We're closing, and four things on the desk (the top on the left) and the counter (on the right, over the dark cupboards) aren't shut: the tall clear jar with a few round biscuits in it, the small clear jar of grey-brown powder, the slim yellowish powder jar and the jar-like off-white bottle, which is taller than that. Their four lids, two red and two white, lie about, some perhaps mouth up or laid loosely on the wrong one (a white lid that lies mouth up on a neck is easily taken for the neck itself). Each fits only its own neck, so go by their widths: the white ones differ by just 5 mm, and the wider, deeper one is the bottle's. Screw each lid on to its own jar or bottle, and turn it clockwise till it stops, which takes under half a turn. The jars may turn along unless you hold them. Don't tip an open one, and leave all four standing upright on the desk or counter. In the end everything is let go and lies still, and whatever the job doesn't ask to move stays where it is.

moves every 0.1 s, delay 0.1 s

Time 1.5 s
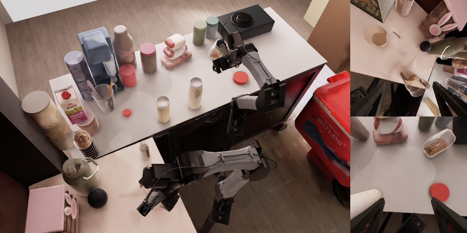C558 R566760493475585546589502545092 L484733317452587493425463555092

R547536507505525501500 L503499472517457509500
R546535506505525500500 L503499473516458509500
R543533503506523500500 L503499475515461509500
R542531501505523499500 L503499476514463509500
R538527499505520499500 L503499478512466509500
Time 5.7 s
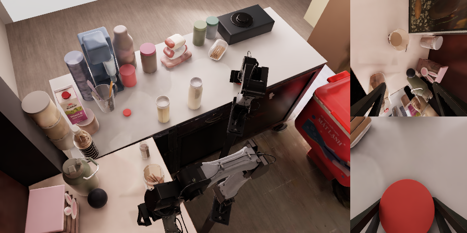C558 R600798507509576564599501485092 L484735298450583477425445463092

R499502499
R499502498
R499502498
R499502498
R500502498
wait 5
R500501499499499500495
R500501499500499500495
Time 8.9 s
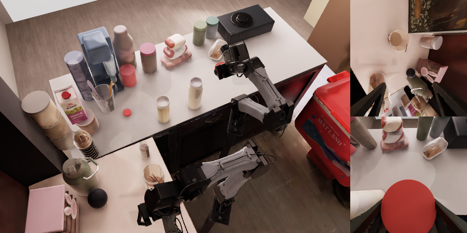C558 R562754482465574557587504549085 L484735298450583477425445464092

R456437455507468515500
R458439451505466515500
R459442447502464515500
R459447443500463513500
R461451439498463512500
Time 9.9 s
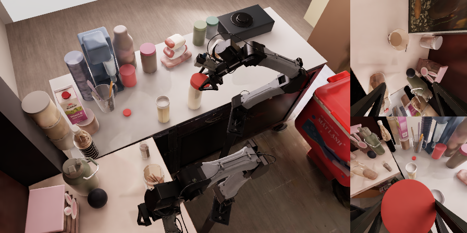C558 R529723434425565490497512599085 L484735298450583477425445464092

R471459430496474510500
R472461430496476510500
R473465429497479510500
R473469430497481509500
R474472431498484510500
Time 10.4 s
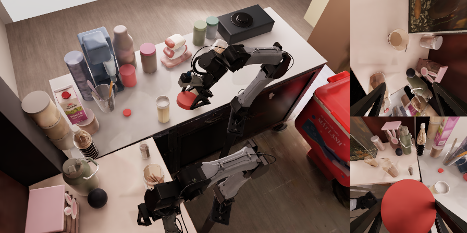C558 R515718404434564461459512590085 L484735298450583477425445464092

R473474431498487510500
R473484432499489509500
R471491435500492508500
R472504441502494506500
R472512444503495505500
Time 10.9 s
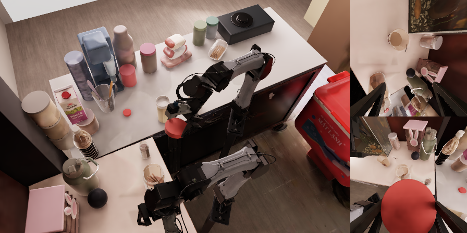C558 R504722374443565450440509580085 L484735298450583477425445464092

R474525454505497502500
R475532460506498501500
R479530472506500500500
R482525479505500500500
R486511486502501502500
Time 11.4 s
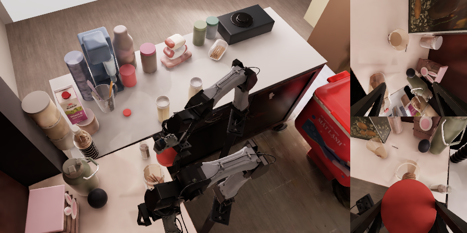C558 R497745357453578458436503577085 L484735298450583477425445464092

R488502488500501503500
R490490490497501505500
R491487492497500505500
R492487493497500505500
R493487493497500505500
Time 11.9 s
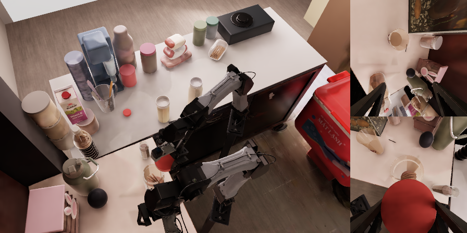C558 R495751356455580461436501577085 L484735298450583477425445464092

R493487493497501504500
R493487493497501504500
R494487494497501504500
R496487496497501504500
R497489498497501503500
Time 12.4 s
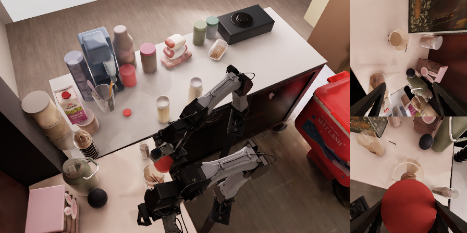C558 R494750354453579461436500577085 L484735298450583477425445464092

R499492499
R500494500
R500494500
R500494501
R501495501
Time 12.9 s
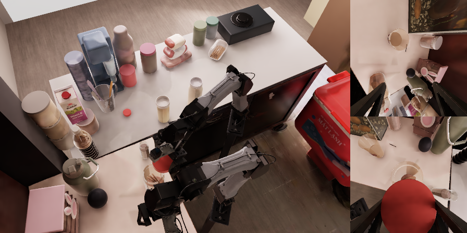C558 R493750354452578460436500577085 L484735298450583477425445464092

R501495501
R501495501
R501495501
R501496501
R501496501
R501498501
hold
R500502500
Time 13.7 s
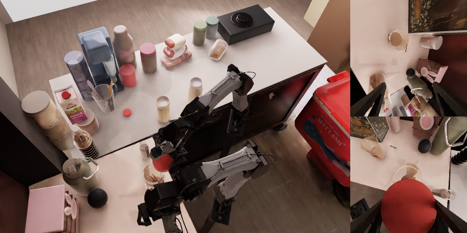C558 R493748354451577459436501577085 L484735298450583477425445464092

R500503500
R500503500
R500503500
R500502500
R500503500
R500502500
R500502500
R495503496502500498490
R490504492503500497490
R482505484505500494490
R477513480507500491490
R473518476508500491490
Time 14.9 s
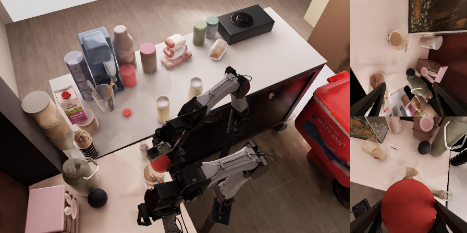C558 R491745351453580461436500577085 L484735298450583477425445464092

R473517475507499491490
R477514479502499496490
R480513482497500501490
R491515492500500499490
R496516496502500497490
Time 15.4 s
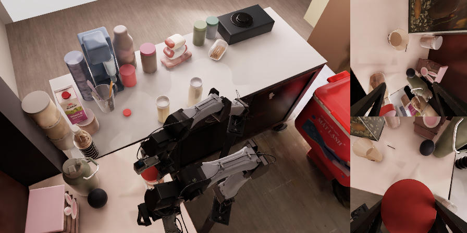C558 R482747344458584466437500577085 L484735298450583477425445464092

R500521499503500496490
R502523502504500495490
R506519506505500494490
R509506508503500495490
R509502508501500497490
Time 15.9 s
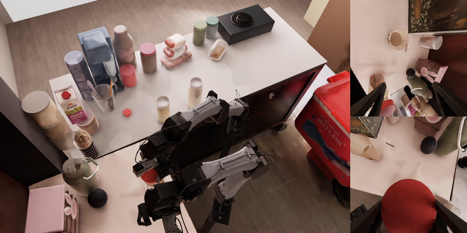C558 R482752344461586468437500577085 L484735298450583477425445464092

R508501507499500500490
R508500507497500502490
R508499507496500504490
R508502507496500504490
R507505506497499503490
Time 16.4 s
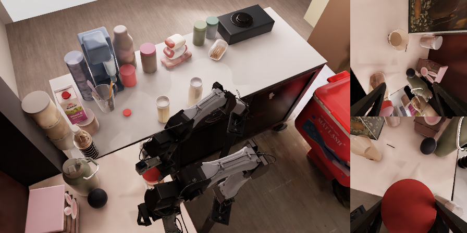C558 R483752345457583464437500577085 L484735298450583477425445464092

R506507505497500503490
R504508504497500503490
R502511503498500502490
R501514501
R500512501
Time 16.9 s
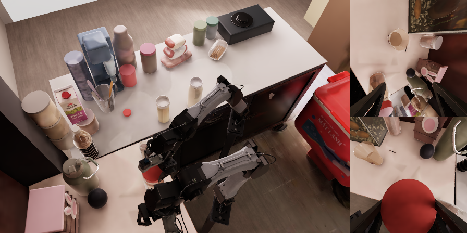C558 R483753345451577459437501577085 L484735298450583477425445464092

R499506500
R499505500
R499505500
R499505500
R499505500
R499505500
R499505500
R499505500
R499506500
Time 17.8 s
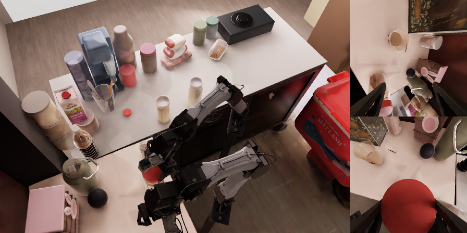C558 R483753345451577459436501577085 L484735298450583477425445464092

R499507500
R499507500
R500505499
R500502500
hold
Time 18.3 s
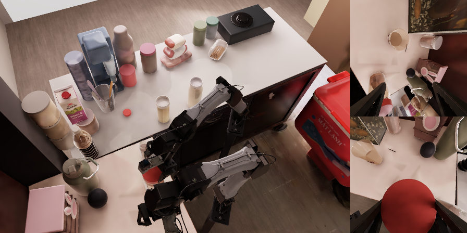C558 R483755345452578459437501577085 L484735298450583477425445464092

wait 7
R500501500500500501514 L500499504501501500500
R500501500500500501508 L500498507
R500502500500500500506 L499497512502503500500
R501503501 L499495516502504499500
R504503503 L497493521503505499500
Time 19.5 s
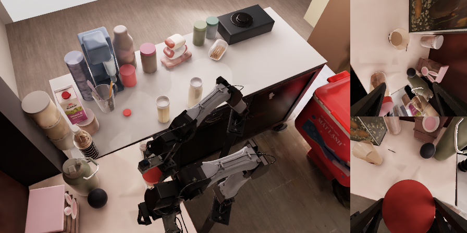C558 R483754344451577459437501577092 L485734300450584478424446464092

R506503506 L496492524503505500500
R512500511 L496493526504505499500
R515491514 L496495527504505498500
R521478518498500503500 L495494528505505498500
R524467520496500505500 L495496529505506497500
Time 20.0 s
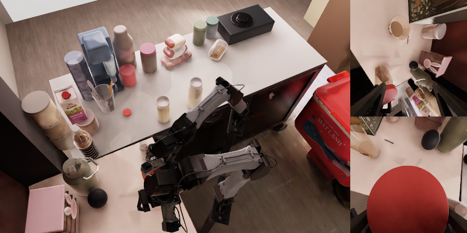C558 R487762347455581462437501577092 L484730310449585484421447470092

R540463534497500506500 L495498530505506496500
R555465546500501506500 L495499531505506496500
R552474542500502511500 L495499532505506496500
R540481532498502516500 L495499532505506495500
R524499519497504518500 L496501532505506494500
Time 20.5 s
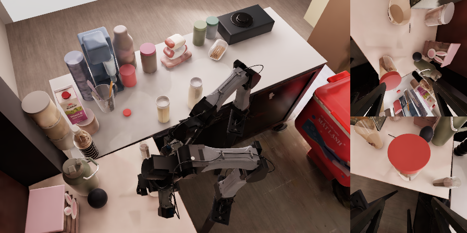C558 R504754361450577461436497577092 L483728322452587493416452476092

R514513514498506519500 L496502532505506494500
R505521506497507519500 L496504532504506494500
R499524503496509520500 L496504532504505493500
R494525499494510520500 L497507530503505492500
R491529497494511519500 L497509529503504491500
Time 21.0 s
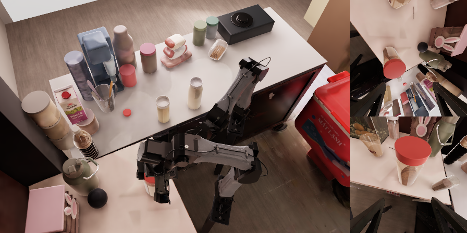C558 R507761360429554456442489580092 L483727335458591502410459484092

R490539496494512516500 L498513527502504490500
R491544497494512514500 L498515527502504489500
R493541498493511512500 L498520524501503487500
R494538499492510512500 L498523523500503486500
R495533499491509511500 L499529519499502484500
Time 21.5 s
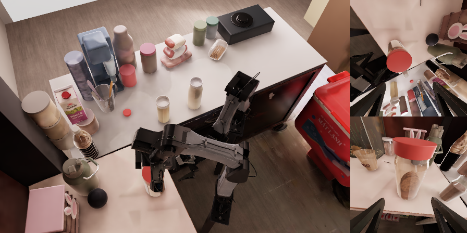C558 R502773354413524457454491588092 L483731345470595506405471491092

R496533500492508509500 L500533517498501483500
R498526501493506507500 L500541512497500480500
R498519500493505506500 L501547509495500478500
R498507499496504505500 L502537505496499483500
R498499497498503503500 L504524503497499489500
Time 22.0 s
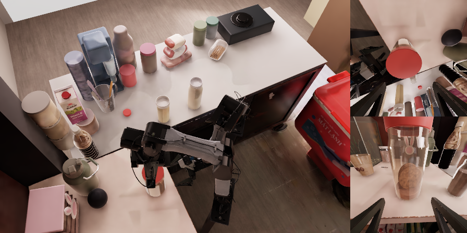C558 R501785353408508461461499592092 L481744350491600503401491494092

R498493497499502502500 L506513501498499493500
R498490496498501502500 L507510501498499495500
R499491496498501502500 L506510501498499495500
R499491496498501502500 L506510501498499495500
R499492497 L504508500499500496500
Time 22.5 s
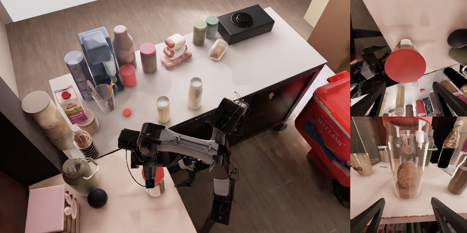C558 R501786353408507462462499592092 L482747351496600502400496494092

R499494498 L503506499499500497500
R499495499 L501505499
R500496499 L500503499
R500496500
R500497500
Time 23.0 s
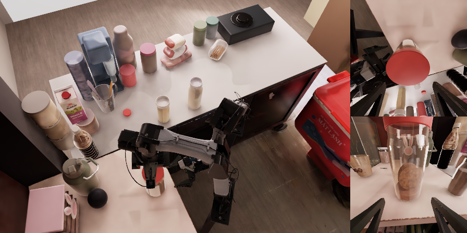C558 R501785353407506463463499593092 L483749351499600501400499494092

R500497500
R500497500
R500497500
R500497500
R500497500
R500497500
R500497500
R500498500
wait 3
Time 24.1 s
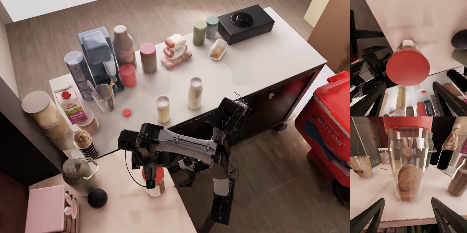C558 R501784352407505463463500593092 L483749351499600501400499494092

L502502502499500498500
L503504504499501497500
L502507504
L502509502
L501510499
L499509497
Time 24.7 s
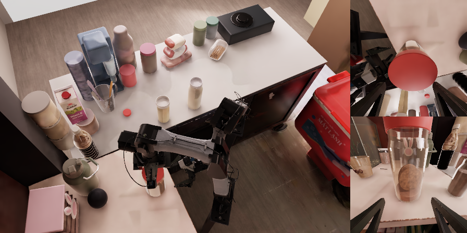C558 R501784352407505463463500593092 L484752351504600500400504495092

L499505494
L500502491501500503500
L500498488501500504500
L500494485501500504500
R496499498 L500491488501500505500
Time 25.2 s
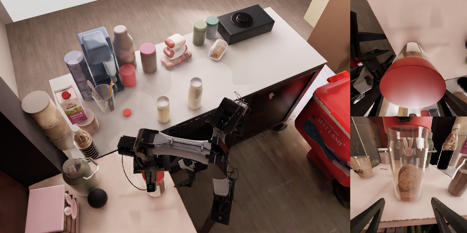C558 R501784352407505463463500593092 L484758349507600499400507495092

R493498497500500501500 L498490491501501505500
R482497492499500503500 L499490495501501505500
R473498487499500504500 L498490496501500505500
R465506486500500504500 L499490496501500505500
R464519488502500502500 L498490496501499505500
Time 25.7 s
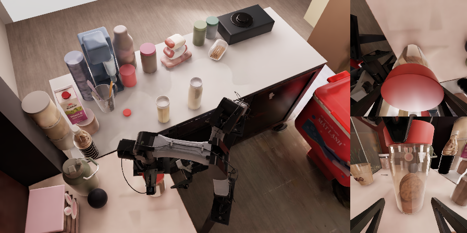C558 R496779349407499463463502593092 L484758348507600499400507496092

R469525489503499501500 L499490496501499505489
R473523489503499501500 L499490497501499505489
R481522491504498500500 L499491498501500504494
R486521494504499499500 L499494499501500503495
R491522497504499498500 L499498499501500502495
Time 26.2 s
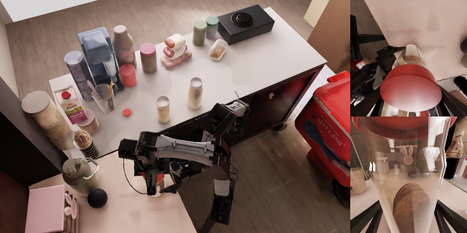C558 R485780345407493464463503593092 L484756347503600500400503495087

R494522499504499498500 L499499500500500501505
R496522500504499497495
R496521500504499497495
R496521500504499497500 L500507500500508499490
R496521500504499497500 L500513500500516499490
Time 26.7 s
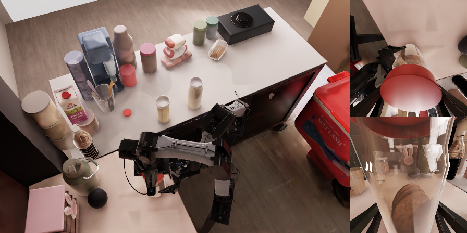C558 R484780345407493463463502593090 L484756346502600500400502496087

R497520500504499497500 L501512501500531499490
R499520501504500497500 L503506502500542499490
R499519502504500497500 L503505502500543498490
R500519502504500497500 L503505503500539497490
R500519502504500497500 L503505503501526497490
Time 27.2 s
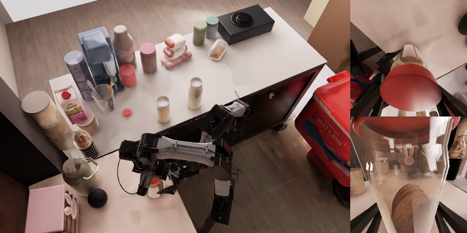C558 R483780344407492463463502593090 L483758346500600499405501532087

R500520502504500497500 L503505503501516498490
R500519503504500497500 L503505504501508498490
R500519503504500497500 L503505504501504497490
R500518503504500496500 L503504504501503498490
R500519503504500496500 L502504504501502498490
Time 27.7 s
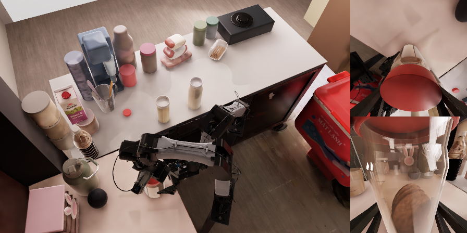C558 R483780344408492463463502593090 L484758346500600499412501547086

R500518503503500497500 L503504503501502498490
R501518503504500497500 L502504503
R500518503504500496500 L502504502
R500518503504500496500 L502504502
R500517503503500497500 L502504502
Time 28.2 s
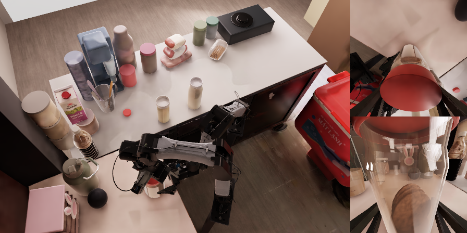C558 R483780344408492463462502593090 L484758346500600499412501548086

R500517503503500497500 L502504502
R500518503503500497500 L502504502
R500519503504500496500 L502504502
R500519503504500496500 L502504502
R500517503503500496500 L502504502
R500518503503500496500 L502504502
R501517502503500497504 L502504502
R502518501504500497500 L502504502
R502517501503500497500 L501504502
R502496500 L501504502
R501485500497501502495 L500504501
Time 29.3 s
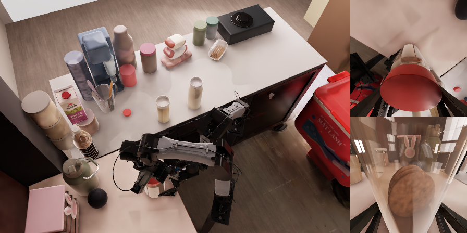C558 R484789344408499462462498592092 L484758346501600499413501549086

R501485501497501502495 L500504501
R501485501496501502500 L500506501500511498490
R501485500497501502500 L499509500500523498490
R501486500497501502500 L499509500500543498490
R501486500497501502500 L499507500500558498490
